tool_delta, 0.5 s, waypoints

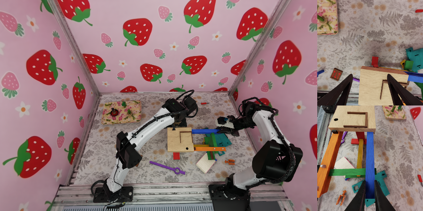R 339 700 387, -64 76 11, 3 -11 99, 20. L 80 667 413, -1 93 37, 100 -2 6, 76. Camera 893, 0 78 63, 100 0 0

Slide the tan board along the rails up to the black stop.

R497497518505520506480 L500500500500500500499
